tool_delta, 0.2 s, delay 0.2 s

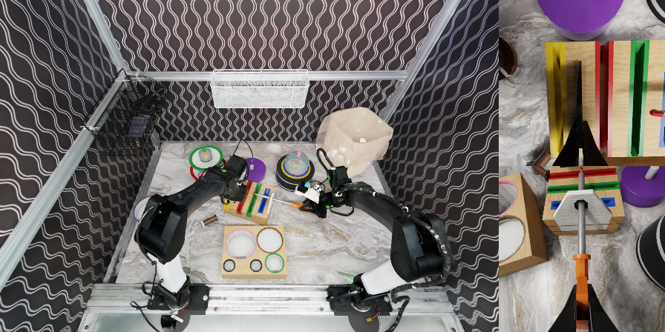R 200 777 425, -66 73 16, 31 7 95, 10. L -62 783 483, 11 94 32, 95 0 -32, 4. Camera 870, -1 77 63, 100 1 0

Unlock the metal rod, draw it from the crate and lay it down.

R479497480499499500490 L500500500500500500496
